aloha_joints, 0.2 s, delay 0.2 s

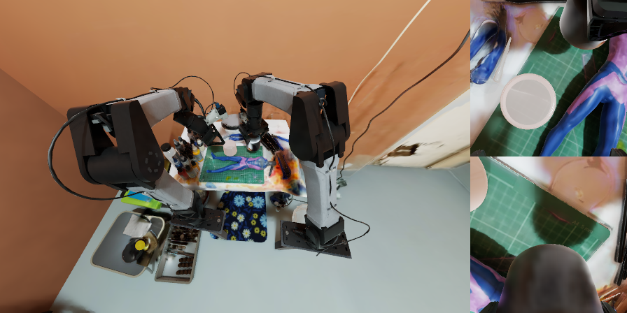R joints 34 123 110 -78 0 -1, 339 27 100, -1 0 -100, 59 -81 -1, 62. L joints 11 87 66 -60 35 61, 304 172 139, 24 -54 -81, -81 -57 13, 80. Camera -81 -1 548, 57 17 -80, 17 -98 -9
[0.192, 1.518, 1.156, -1.045, 0.610, 1.060, 0.87, 0.600, 2.143, 1.918, -1.353, -0.006, -0.025, 0.67]

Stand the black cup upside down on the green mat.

[0.215, 1.506, 1.275, -1.299, 0.492, 1.491, 0.87, 0.599, 2.140, 1.909, -1.353, -0.008, -0.011, 0.61]
